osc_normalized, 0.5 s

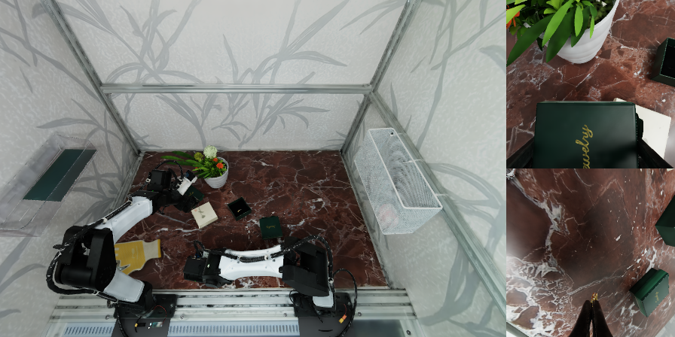R 136 12 68, 49 -12 -86, 81 -31 50, 4. L 385 202 110, 53 -35 -77, -61 -79 -5, 85. Camera -115 -59 905, 63 -1 -77, -1 -100 0

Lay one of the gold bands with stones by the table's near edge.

[-0.075, 0.006, -0.160, -0.030, -0.041, 0.058, 1.00, 0.000, 0.000, 0.000, 0.000, 0.000, 0.000, -0.72]
